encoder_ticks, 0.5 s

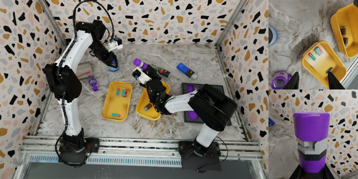R joints 49 101 38 60 37 -43, 367 -38 190, 98 20 -3, 16 -69 70, 35. L joints -14 120 121 -86 24 28, 387 143 199, -1 -42 -91, -68 -66 32, 48. Camera -136 0 842, 50 3 -87, 3 -100 -2
2606,3192,2480,2736,2475,1555,35,1892,3408,3425,1066,2324,2372,48

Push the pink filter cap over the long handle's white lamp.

2606,3192,2480,2736,2473,1555,21,2029,3339,3229,1290,2156,2667,33
